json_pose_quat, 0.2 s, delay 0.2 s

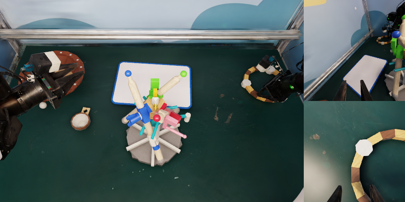R 471 -408 51, 37 33 -87, 66 -75 0, 41. L 369 193 280, 66 -75 -8, -73 -61 -31, 24. Camera 4 10 703, 54 -1 -84, -1 -100 1
{"right": {"position": [0.471, -0.408, 0.051], "rotation": [0.092, -0.903, -0.343, -0.242], "gripper": 0.041}, "left": {"position": [0.369, 0.193, 0.280], "rotation": [0.178, 0.612, -0.404, 0.656], "gripper": 0.024}}

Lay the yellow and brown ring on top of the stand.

{"right": {"position": [0.480, -0.401, 0.029], "rotation": [0.085, -0.903, -0.341, -0.247]}}
